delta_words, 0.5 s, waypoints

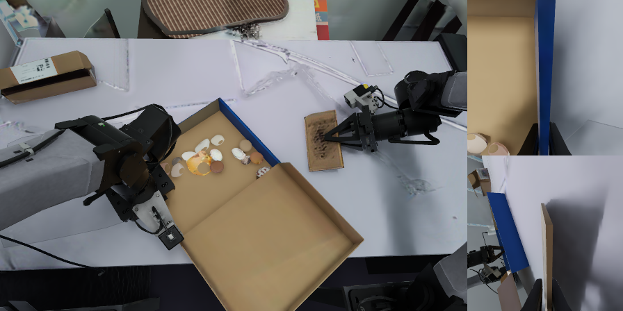R 243 531 298, -84 54 5, 53 84 -3, 9. L -145 536 143, 0 100 0, -79 0 -62, 12. Camera 560, 3 91 42, 100 -4 0

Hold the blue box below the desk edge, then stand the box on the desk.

R right 4 up 1 tipaway 0 open 12 L up 6 near 1 tipaway 0 open 16
